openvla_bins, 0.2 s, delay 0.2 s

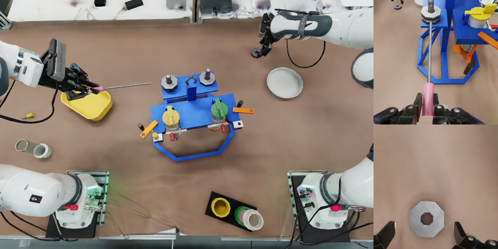R 403 -412 1085, -23 26 94, 26 -91 31, 84. L -324 -123 690, 61 16 77, 17 93 -33, 16. Camera 934, -2 -33 -94

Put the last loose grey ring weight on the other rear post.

127 129 132 128 128 128 255 128 128 128 128 128 128 1
